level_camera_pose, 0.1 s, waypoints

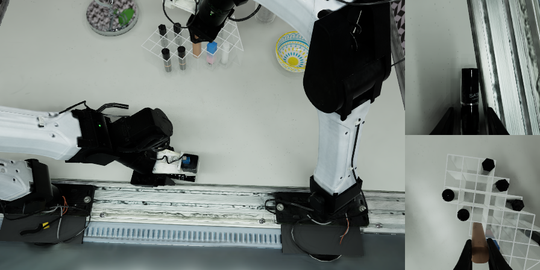R -8 576 488, -33 93 16, 43 0 90, 19. L -66 684 185, 49 87 -8, -17 0 -99, 40. Camera 699, 1 92 38, 100 -1 0
R498644372467593516543500590019 L484671296549587492483500401040

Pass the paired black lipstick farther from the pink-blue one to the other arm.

R498644372466593516543500590005 L484671296549587492483500401028
